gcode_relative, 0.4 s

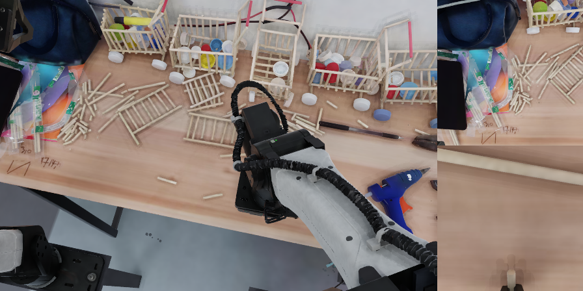R 181 -125 18, -1 -1 -100, 2 -100 1, 3. L 274 279 293, 44 1 -90, 0 -100 -1, 94. Camera 20 -75 683, 36 7 -93, 20 -98 0

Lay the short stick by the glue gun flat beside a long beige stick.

T1 G91 G1 X0.2 Y-0.2 Z-1.2 A0.0 B0.2 C-0.1 S0.0
